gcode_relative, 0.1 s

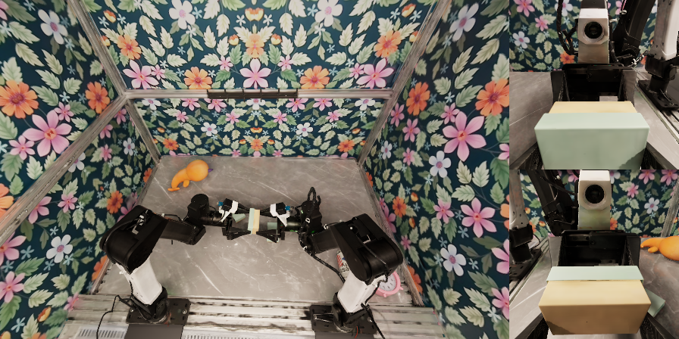R 262 -34 154, 4 100 -5, 100 -4 -3, 75. L 265 10 156, -4 -100 -6, -100 4 2, 81. Camera -103 -46 853, 67 5 -74, 4 -100 -3

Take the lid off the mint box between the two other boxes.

T1 G91 G1 X-0.7 Y0.8 Z-1.0 A-0.2 B0.1 C0.1 S72.4
T2 G91 G1 X1.3 Y6.0 Z-1.3 A0.8 B0.2 C0.2 S78.6
